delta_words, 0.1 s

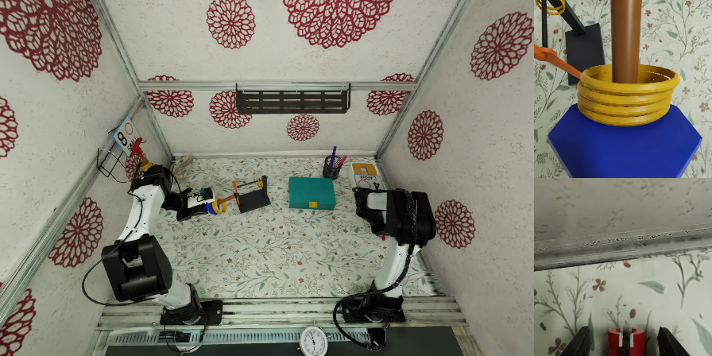R 521 863 438, 78 62 -9, -13 2 -99, 51. L -230 690 424, 56 79 24, 18 17 -97, 19. Camera 885, 0 77 64, 100 0 0

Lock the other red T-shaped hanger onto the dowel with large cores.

R left 4 down 6 near 3 tipnear 1 tipleft 2 close 4 L right 2 down 1 tipaway 0 close 19
